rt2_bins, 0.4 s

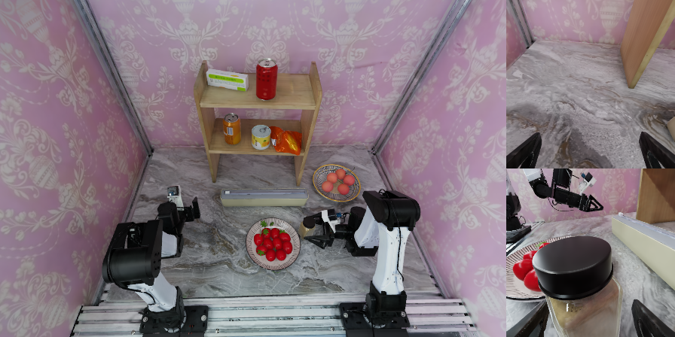R 280 -143 44, 14 99 -6, 99 -14 -9, 79. L 385 333 81, 93 3 -36, 5 -100 5, 94. Camera -135 73 885, 65 -1 -76, -2 -100 0

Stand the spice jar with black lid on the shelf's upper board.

0 128 128 128 128 128 127 38 128 128 128 128 128 128 0
